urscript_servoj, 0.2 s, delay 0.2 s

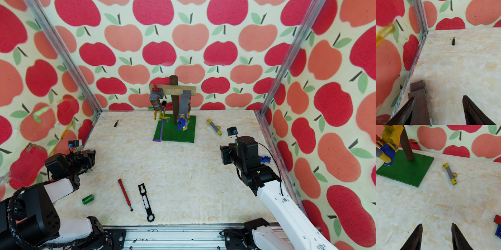R joints 14 58 43 -20 0 0, 318 -225 198, 80 19 -57, 23 -97 1, 39. L joints 33 83 26 28 22 17, 344 455 107, 90 14 -42, 11 -99 -10, 64. Camera -59 -56 798, 65 0 -76, 0 -100 0
servoj([0.2482, 1.0137, 0.7429, -0.3413, 0.0056, -0.0024]) # right
rq_move(151) # right
servoj([0.5722, 1.4406, 0.4548, 0.4946, 0.3767, 0.3050]) # left
rq_move(85) # left

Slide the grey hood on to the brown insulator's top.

servoj([0.2491, 0.9952, 0.7426, -0.3412, -0.0062, -0.0058]) # right
rq_move(149) # right
servoj([0.6488, 1.3594, 0.3237, 0.4813, 0.2540, 0.1764]) # left
